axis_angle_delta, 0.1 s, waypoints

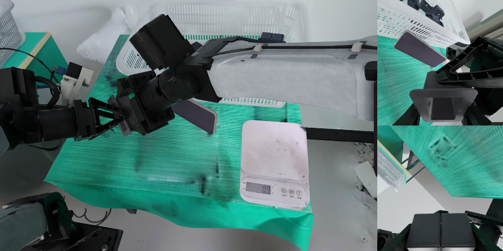R 238 217 155, 6 76 -65, -63 -48 -62, 66. L 225 232 155, 54 -75 -38, -29 -59 75, 53. Camera -79 -7 565, 58 18 -79, 18 -98 -9

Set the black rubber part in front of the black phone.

right rotation: -0.71 -0.67 0.21 0.3; gripper: 5.4
left rotation: -0.14 0.89 -0.44 0.5; gripper: 7.7
